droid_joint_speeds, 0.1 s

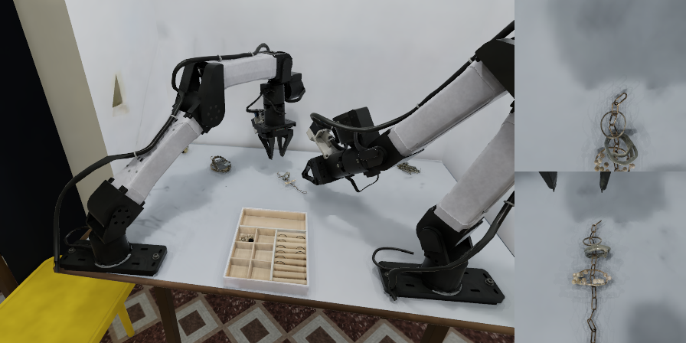R joints 40 75 22 18 2 2, 269 -93 78, 65 50 -58, 60 -80 -1, 41. L joints -37 148 147 -91 8 -73, 369 3 78, -10 -8 -99, 59 -81 0, 34. Camera -425 -21 467, 87 9 -49, 10 -100 0

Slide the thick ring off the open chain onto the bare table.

[0.00, 0.10, -0.01, 0.09, 0.00, 0.00, 0.56, -0.01, 0.06, 0.08, -0.04, -0.02, 0.00, 0.63]
